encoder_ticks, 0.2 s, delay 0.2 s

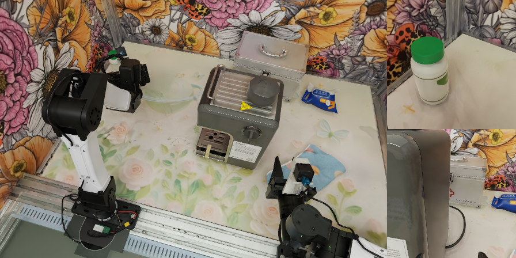R joints 77 36 8 21 67 6, 190 -157 193, 99 16 -4, 16 -99 2, 41. L joints 4 108 48 37 -28 -11, 472 415 103, 78 52 -34, 56 -83 1, 96. Camera -130 11 771, 52 12 -84, 25 -97 1
2927,2463,2137,2292,2813,2115,41,2094,3276,2595,2466,1727,1922,96

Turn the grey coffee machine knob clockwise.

3042,2577,2183,2417,2877,2070,40,2105,3324,2666,2413,1664,1889,96
